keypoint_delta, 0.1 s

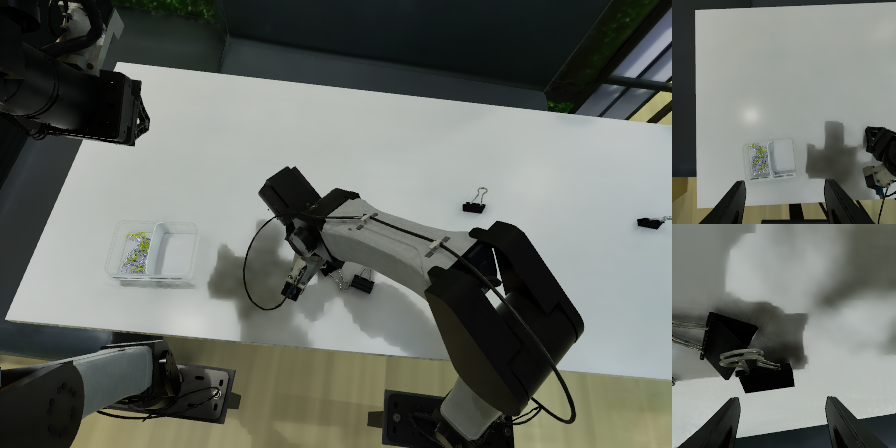R 31 672 296, 10 92 39, -89 -9 44, 62. L -227 390 316, 7 88 47, 99 -1 -11, 57. Camera 712, 7 90 43, 100 -8 0

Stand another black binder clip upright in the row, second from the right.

R503517497511500486503507492 L500500500504500499496500501
